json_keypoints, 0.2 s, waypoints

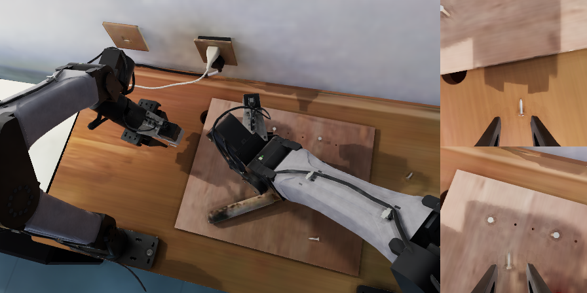R 278 48 48, 51 16 -85, 26 -97 -3, 34. L 258 251 39, -2 -47 -88, -98 20 -8, 35. Camera 50 -1 709, 29 17 -94, 22 -97 -11
{"right": {"points": [216.3, 29.4, 149.8, 270.7, 74.3, 49.0, 284.5, 22.5, 47.6]}, "left": {"points": [260.9, 308.2, 144.8, 231.7, 256.9, 36.8, 285.0, 246.0, 41.4]}}

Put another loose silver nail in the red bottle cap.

{"right": {"points": [213.9, 36.1, 135.8, 265.4, 79.0, 32.6, 280.1, 26.8, 32.5]}, "left": {"points": [260.9, 308.2, 144.6, 231.9, 256.9, 36.7, 284.6, 246.0, 41.2]}}
